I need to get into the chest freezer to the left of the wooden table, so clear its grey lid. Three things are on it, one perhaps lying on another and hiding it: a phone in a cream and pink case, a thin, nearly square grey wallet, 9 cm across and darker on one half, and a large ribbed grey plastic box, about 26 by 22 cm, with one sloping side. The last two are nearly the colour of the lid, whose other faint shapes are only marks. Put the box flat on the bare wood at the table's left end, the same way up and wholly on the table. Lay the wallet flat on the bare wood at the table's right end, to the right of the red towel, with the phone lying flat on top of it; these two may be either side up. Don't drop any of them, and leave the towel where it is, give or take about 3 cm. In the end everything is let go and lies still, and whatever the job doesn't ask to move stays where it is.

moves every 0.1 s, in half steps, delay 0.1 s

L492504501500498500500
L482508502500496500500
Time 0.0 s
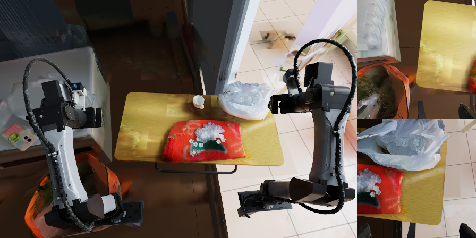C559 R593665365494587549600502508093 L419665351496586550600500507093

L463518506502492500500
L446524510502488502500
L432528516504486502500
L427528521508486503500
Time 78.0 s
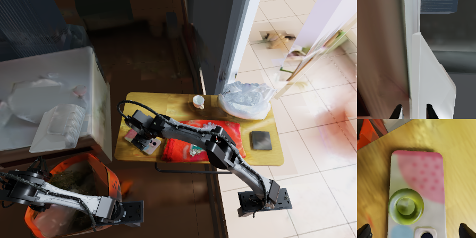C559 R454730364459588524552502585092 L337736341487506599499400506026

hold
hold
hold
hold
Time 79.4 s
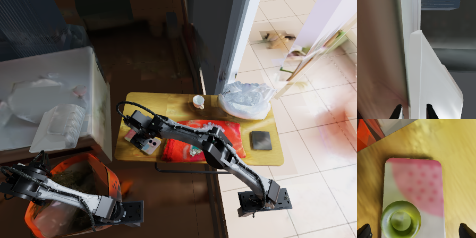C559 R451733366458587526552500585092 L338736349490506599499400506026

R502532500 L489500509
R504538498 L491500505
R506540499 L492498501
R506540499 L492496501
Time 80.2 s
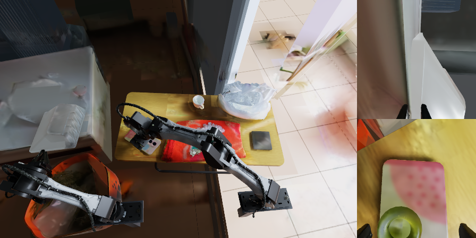C559 R450736367457586526552500585092 L337736350488506599498400506015

R506536497 L498498504
R506534497 L500500504
R506532499 L500502504
R506530499 L500502504
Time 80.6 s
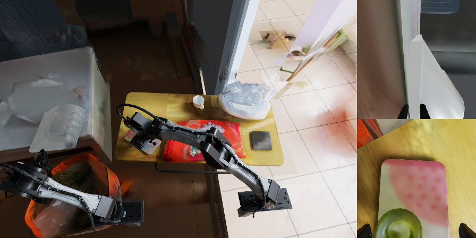C559 R450737367457586526552500585092 L336736351487506599498400506013

R508528497 L502502504
R506524497 L502502504
R506522497 L503502504500500500495
R506518499 L502502502500500500495
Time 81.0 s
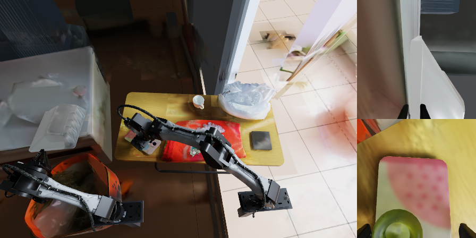C559 R450739367458587526552500585092 L336736351487506599498400506012

R504514498 L502502502
R504510498 L502504500
R502506498 L502504500
L502504500498500498489
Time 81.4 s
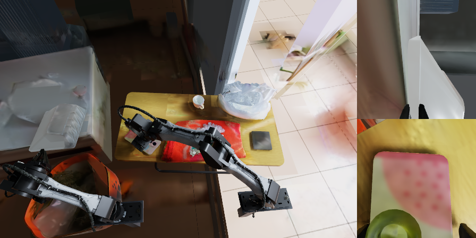C559 R451741367459588525552500585093 L336736351487505599499400505011

L502504500498500498489
L502504500498500498490
L502504500
L502504500
L502504500
L502504500
L502504500
L502504500
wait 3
L502504500
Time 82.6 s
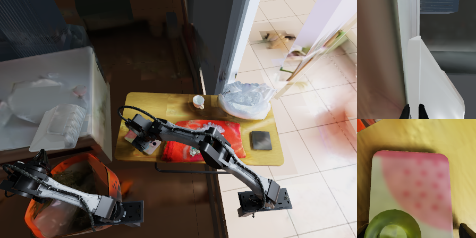C559 R451741367459588525552500585093 L336736351487506599499400506010

R500498500500500500467
R500498500500500500467 L502504500
R500498502500502500478
R500498502500502500478
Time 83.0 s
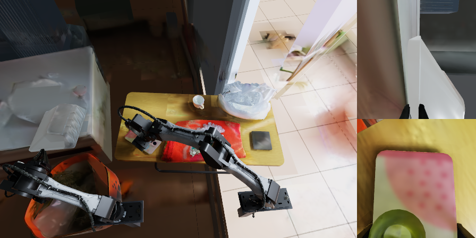C559 R451741366458588524552501585083 L336736351487506599500400506010

R500498502500500500478
R500494502 L502496500
R500490500 L502490500
R500482500502500502490 L502478500
R500474502 L502464500
R500462502503502504490 L502444500
R500450502503502506490 L500426500
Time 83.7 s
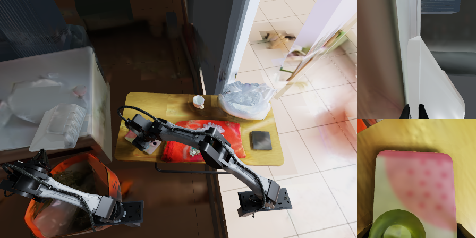C559 R451741366458588524552501585083 L336735351487507599498400507010

R500436502505500509490 L506410499
R500420502507500511490 L512398499505502509490
R508398497507506511490 L530390506506502513490
R515374496508510513490 L545390512506502515490
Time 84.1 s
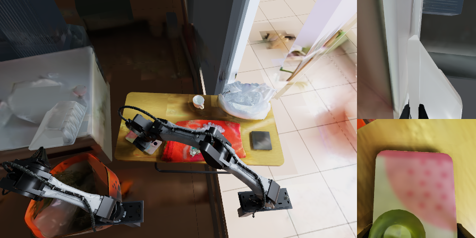C559 R452741366459588524552501585083 L339729352487510599491401509010

R523352497510514515490 L558406517506502515490
R523336497512518518490 L564418522508502517490
R512358501512514518490 L537434513510500517490
R510376501510514515490 L527438509510498519490
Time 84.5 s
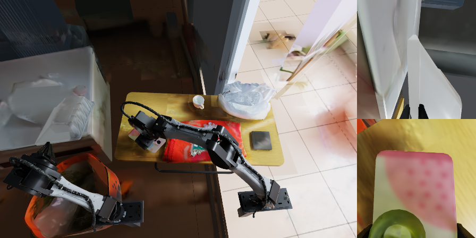C559 R458730365461588527556500583083 L350723355490513599489401512010

R532400500508516513490 L525432511511496524490
R557406497507520511490 L538424515511496526490
R571396497507524511490 L550418522513500526490
R540390505512518518490 L530418518515500528490
